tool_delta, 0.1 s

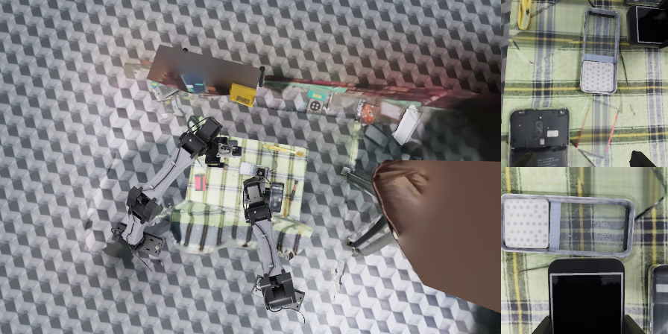R 25 1277 -19, 3 93 36, 99 2 -14, 47. L -94 1223 108, 49 85 -18, -12 -14 -98, 69. Camera 1331, 0 100 5, 100 0 0

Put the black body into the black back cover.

R484507517497495500495 L500505489509492513501
